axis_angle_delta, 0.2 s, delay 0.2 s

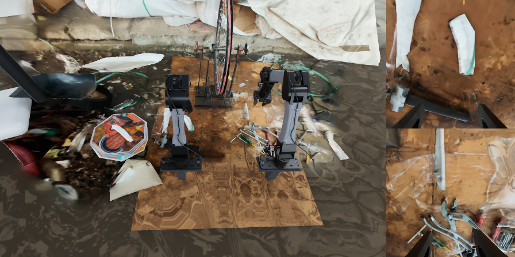R 416 -230 167, 13 2 -99, -6 -100 -3, 52. L 342 251 153, 12 -2 -99, 22 -97 5, 68. Camera -496 191 1057, 62 0 -78, 0 -100 0

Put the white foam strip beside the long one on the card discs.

right position: 4.1 1.6 -5.8; rotation: -0.18 0.81 -0.56 3.8; gripper: 5.1
left position: 2.7 -1.6 -6.6; rotation: 0.06 0.70 0.71 5.5; gripper: 6.7
